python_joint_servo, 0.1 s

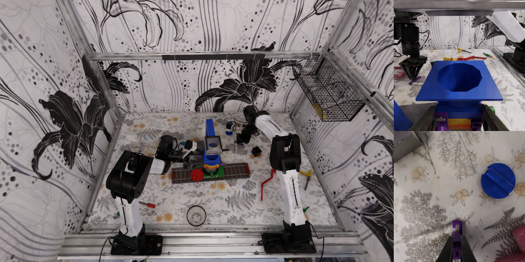R joints 9 145 126 -61 -14 -53, 516 -183 27, 13 27 -95, 89 -45 -1, 11. L joints -17 111 48 44 72 16, 327 33 149, -2 -99 -13, -100 2 0, 54. Camera -129 58 897, 64 0 -77, -1 -100 -1
right.servo_j([0.160, 2.530, 2.194, -1.063, -0.249, -0.930])
right.gripper.move(0.011)
left.servo_j([-0.290, 1.932, 0.836, 0.774, 1.258, 0.280])
left.gripper.move(0.054)

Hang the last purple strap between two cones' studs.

right.servo_j([0.161, 2.510, 2.312, -1.190, -0.248, -0.929])
right.gripper.move(0.000)
left.servo_j([-0.287, 1.944, 0.830, 0.740, 1.253, 0.279])
left.gripper.move(0.014)
